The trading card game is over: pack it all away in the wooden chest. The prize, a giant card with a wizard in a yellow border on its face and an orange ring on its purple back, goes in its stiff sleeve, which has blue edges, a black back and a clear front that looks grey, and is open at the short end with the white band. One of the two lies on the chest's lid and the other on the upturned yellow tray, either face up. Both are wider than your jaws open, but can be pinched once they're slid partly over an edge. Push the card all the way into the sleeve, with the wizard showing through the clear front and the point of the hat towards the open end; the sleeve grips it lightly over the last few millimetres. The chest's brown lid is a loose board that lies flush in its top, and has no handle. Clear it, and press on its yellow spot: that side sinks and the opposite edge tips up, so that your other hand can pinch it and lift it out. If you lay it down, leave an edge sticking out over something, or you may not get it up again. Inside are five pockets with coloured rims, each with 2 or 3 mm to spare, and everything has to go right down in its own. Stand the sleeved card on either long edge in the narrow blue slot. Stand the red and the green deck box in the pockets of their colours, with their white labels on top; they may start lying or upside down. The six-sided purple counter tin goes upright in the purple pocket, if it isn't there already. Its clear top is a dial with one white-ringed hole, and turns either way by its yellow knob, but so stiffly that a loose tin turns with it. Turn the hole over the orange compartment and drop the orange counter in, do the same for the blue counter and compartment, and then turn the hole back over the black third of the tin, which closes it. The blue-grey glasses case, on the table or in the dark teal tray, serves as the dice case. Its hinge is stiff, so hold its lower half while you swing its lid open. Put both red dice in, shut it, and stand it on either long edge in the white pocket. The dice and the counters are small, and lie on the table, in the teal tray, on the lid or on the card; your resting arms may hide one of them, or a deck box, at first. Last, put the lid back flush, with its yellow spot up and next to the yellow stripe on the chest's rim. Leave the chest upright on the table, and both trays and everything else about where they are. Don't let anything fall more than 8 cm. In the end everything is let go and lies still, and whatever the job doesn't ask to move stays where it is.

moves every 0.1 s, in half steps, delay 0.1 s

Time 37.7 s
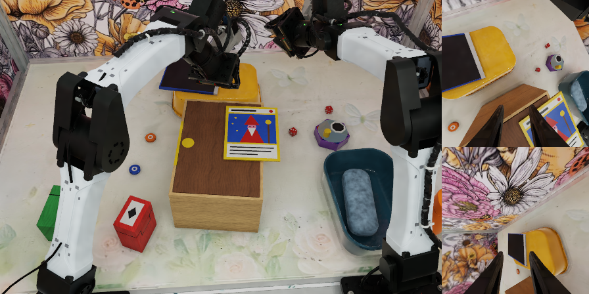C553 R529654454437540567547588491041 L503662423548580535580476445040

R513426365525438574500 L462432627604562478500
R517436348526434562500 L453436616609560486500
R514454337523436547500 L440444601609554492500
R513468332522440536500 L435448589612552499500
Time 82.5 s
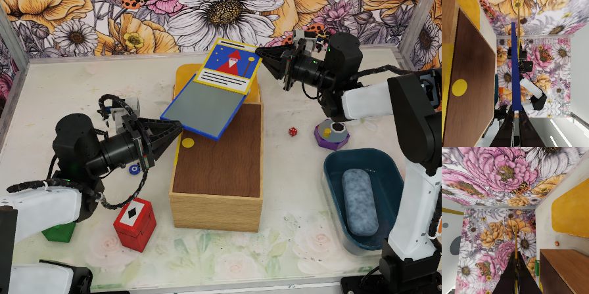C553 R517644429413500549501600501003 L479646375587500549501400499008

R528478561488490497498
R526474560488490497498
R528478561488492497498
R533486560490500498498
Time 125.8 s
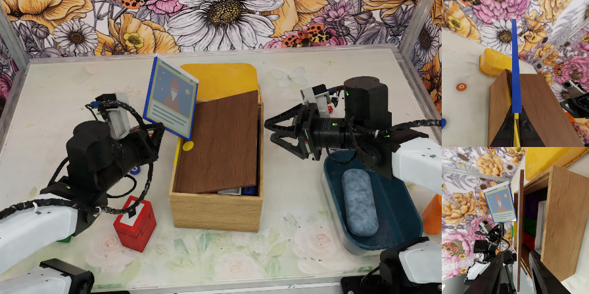C553 R520654378412534534536593500041 L468656383550523584574438473007

R470536513498506501500 L500534494493502504493
R475526510498506501500 L500534494493500504493
R481522510500506500500 L500534494493500504493
R483520510500506500500 L500534494491500504493
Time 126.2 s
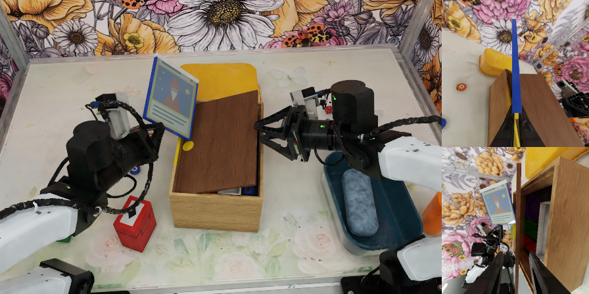C553 R515658380412533534535594499041 L468656383550523584574438473007

R482520508 L500534494491502504493
R482520506 L500534494491502504493
R488516505 L500534494493500504493
R489516503498504500500 L501534494493502504493
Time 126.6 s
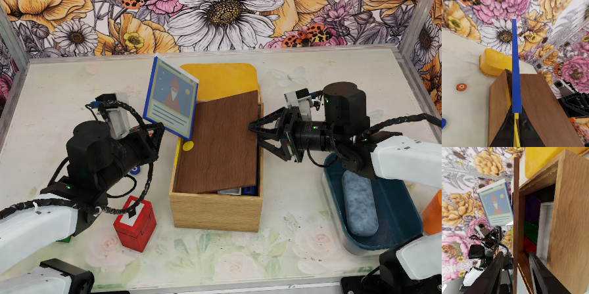C553 R513660380412533534535594499041 L468656383550523584574438473007

R489518501496502499500 L500534494493500504493
R488520499 L500534494491500504493
R492514500 L500534494491500504493
R494508500 L500534494491502504493
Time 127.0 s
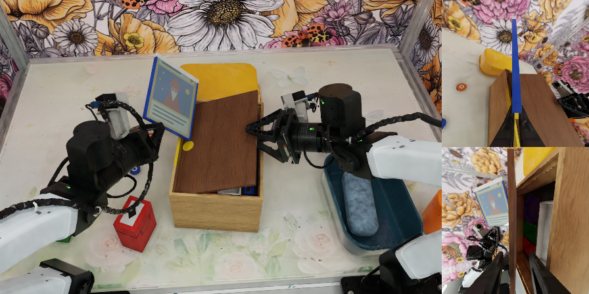C553 R511661380412534533535593498041 L468656383550523584574438473007

R495506503 L500534494491502504493
R497506503 L500534494491500504493
R497506503 L501534494491502504493
R498506501 L500534494491502504493
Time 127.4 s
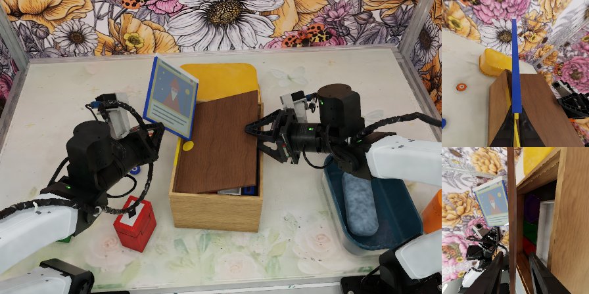C553 R511661380412534533535594498041 L468656383550523584574438473007

R498506501 L500534494493500504493
R500506500 L501534494493502504493
R500508500 L500534494493502504493
R500508498 L500534494491500504493
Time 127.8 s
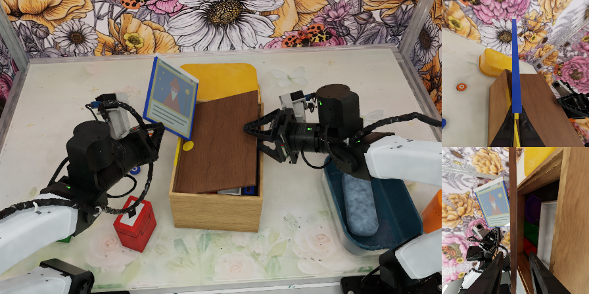C553 R511661381412533534535594498041 L468656383550523584574438473007

R501508496 L500534494491502504493
R503508497 L500534494491500504493
R503506497 L500534494491500504493
R500504498 L500534494491502504493
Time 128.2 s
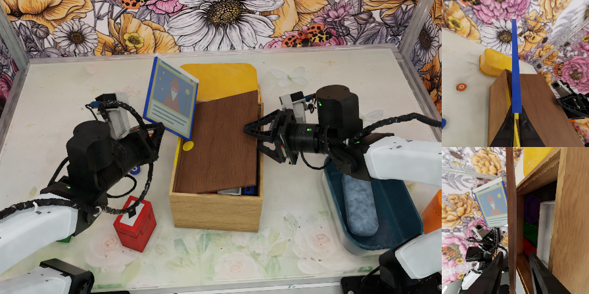C553 R511662380412534534535594497041 L468656383550523584574438473007

L500534494491502504493
L500534494491500504493
R500500498498500500460 L502534492491502504493
R500500500498500500460 L500534494493502504493
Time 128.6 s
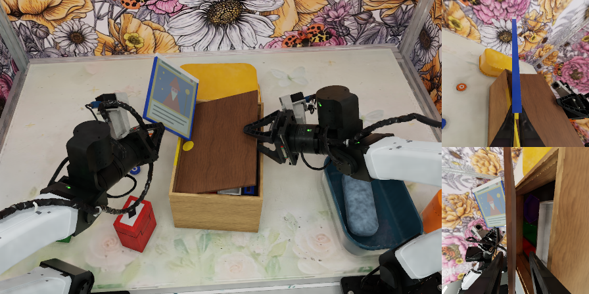C553 R511662380412534534535594497019 L468656383550523584574438473007

R500500500500500500481 L500534494493500504493
R502504499499500498495 L500536494491502504493
R502504499499500498495 L500536494491502504493
R502504499499500498495 L500536494491502504493
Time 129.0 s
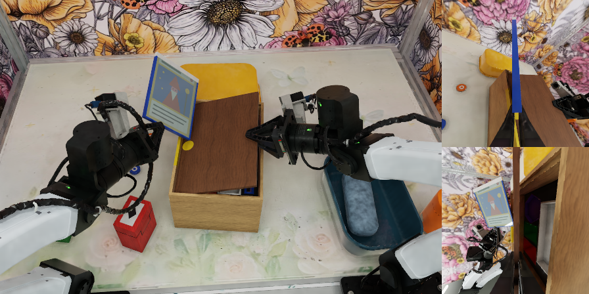C553 R511661380412533534534594497006 L468656383549523584574438473007

R502504499 L502536492491502504493
R502504499 L502536492491502504493
R502504499 L502536492491502504493
R502504499 L500536494491502504493
R502504499 L500536494491502504493
R502504499 L500536494491502504493
R502504499 L502536492491502504493
R502504499 L502536492491502504493
R502504499 L500534490486502505493
R500504498 L499530487484502508493
R500504498 L499504487482502508493
R502504499 L499478487484502506493
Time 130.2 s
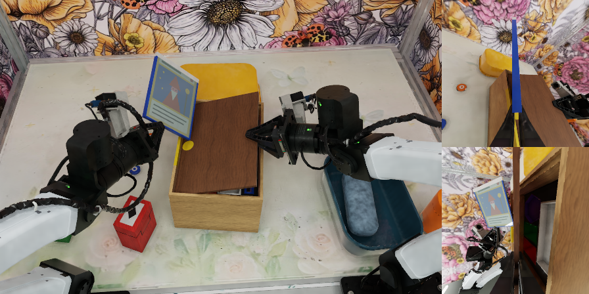C553 R511661380412533534534594497006 L468656383549526583575439475007

R502504499 L497458487488504505493
R502506499 L496432493
R501504496497498497494 L496420501507504498493
R501504496 L494408509516502494493
